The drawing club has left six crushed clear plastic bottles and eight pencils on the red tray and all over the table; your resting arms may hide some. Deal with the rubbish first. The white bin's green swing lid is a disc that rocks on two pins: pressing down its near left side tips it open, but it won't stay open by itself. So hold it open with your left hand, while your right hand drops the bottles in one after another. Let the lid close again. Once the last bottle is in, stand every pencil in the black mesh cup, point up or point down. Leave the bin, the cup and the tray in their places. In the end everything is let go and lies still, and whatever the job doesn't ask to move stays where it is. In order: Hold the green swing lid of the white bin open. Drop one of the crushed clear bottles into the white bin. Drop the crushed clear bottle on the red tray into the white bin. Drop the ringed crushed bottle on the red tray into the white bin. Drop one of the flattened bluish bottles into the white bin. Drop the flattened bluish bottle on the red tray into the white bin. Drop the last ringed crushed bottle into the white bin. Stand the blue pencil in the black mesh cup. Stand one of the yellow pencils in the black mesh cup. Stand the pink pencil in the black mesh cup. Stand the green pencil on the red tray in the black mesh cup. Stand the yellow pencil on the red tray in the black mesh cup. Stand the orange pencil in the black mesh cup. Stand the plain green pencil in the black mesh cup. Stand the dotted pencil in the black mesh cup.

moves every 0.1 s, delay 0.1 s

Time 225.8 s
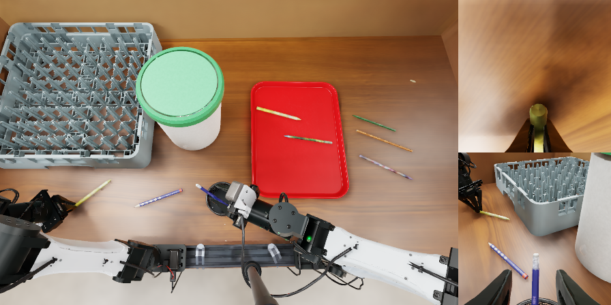C572 R489652275412520542543501590033 L380695270524594524434498575008

R506507499
R504505499
R502502499 L499501499
hold
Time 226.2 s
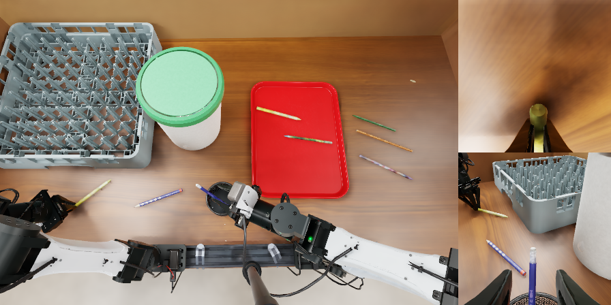C572 R490653275412521543544500590033 L380695270524594524434498575008

hold
hold
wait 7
R512495496499501500500 L494484496500501502492
R525490491498502500500 L490467493500501504492
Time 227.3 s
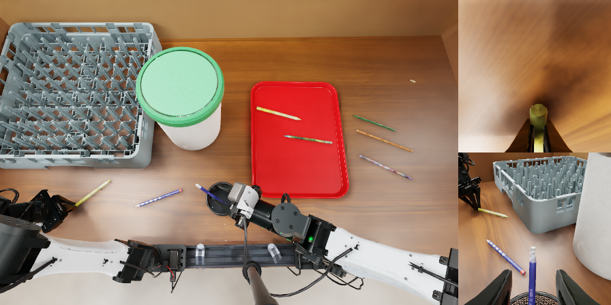C572 R492654274412522542543500590033 L382695269525594522434500576008

R541483495494510503500 L499449501504507508492
R550480503490517505500 L504434511510512514492
R560489515482528507500 L520424520514519519492
R565496524476537508500 L533424526517524522492
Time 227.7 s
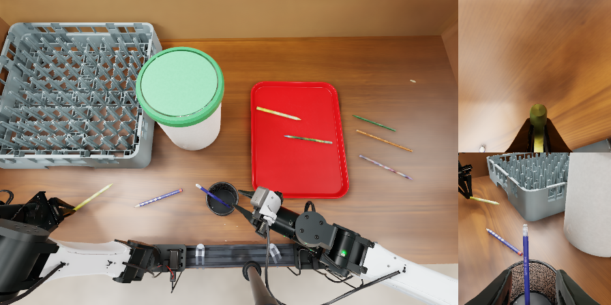C572 R508651272418528550553507584033 L386681267524595520442498581008

R567499526473541510500 L546429528518527521492
R568494526472543513500 L550433526519527520492
R569491525474544515500 L549431527520528522492
R569493522474544515500 L549427528521529523492
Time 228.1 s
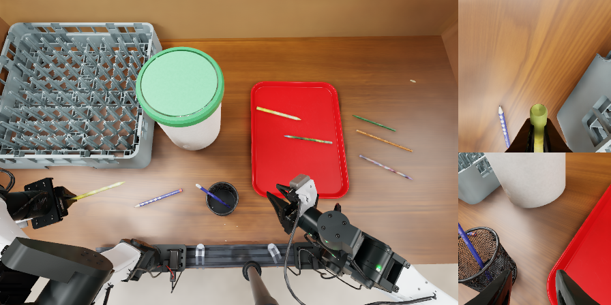C572 R533658280447547571585528545033 L402660273510596525471478593008

R566500517474540514500 L553428526521528522492
R562505513474535512500 L554427526522526521492
R558508510474531513500 L556428524523526521492
R554507509476528515500 L559430521523526520492
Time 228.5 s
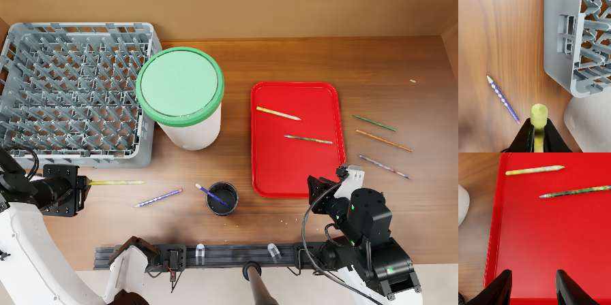C572 R562664287484567573589541482033 L421641281502592539511461591008

R555503512480530516500 L560432518524526520492
R559501516482532516500 L560432516525526520492
R566504516482535514500 L562440516524526520492
R573506516482538512500 L563447517522525520492
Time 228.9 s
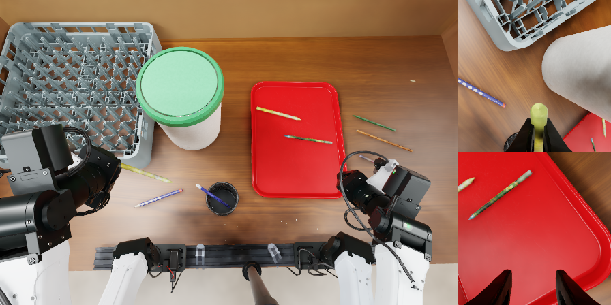C572 R580669289496582558569544442033 L442626287502585553551453572008

R573510510480540513500 L563461511521525522492
R574512506478542513500 L562469509523526524492
R575513505478544512500 L562483504524527525492
R576513505478545512500 L561491499525529524492
